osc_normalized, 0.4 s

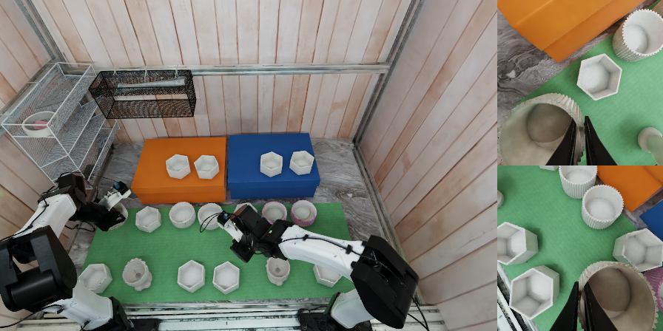R 224 -27 89, 32 44 -84, 80 -59 -1, 10. L 325 372 90, 32 -28 -90, -60 -80 4, 9. Camera -120 -64 885, 64 -1 -77, -3 -100 -1

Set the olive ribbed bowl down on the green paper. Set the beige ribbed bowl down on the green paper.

[-0.002, -0.001, -0.187, 0.006, -0.008, -0.001, 0.92, -0.003, 0.005, -0.192, 0.004, -0.010, -0.004, 0.92]
